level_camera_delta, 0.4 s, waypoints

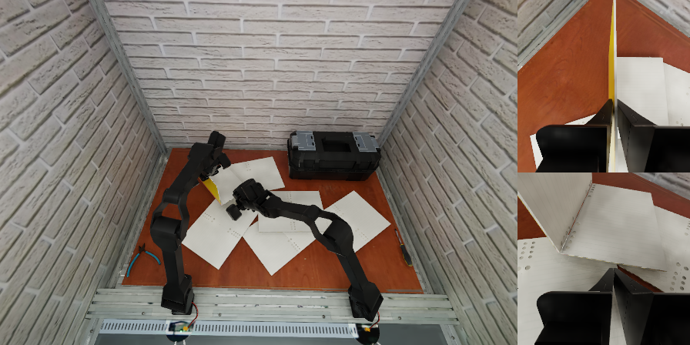R -82 840 527, -55 64 54, 68 -4 73, 0. L -212 718 566, -30 88 36, 77 0 63, 2. Camera 890, 1 78 63, 100 -1 0

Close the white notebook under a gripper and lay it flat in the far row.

R502493498501501503500 L500496500500500500498
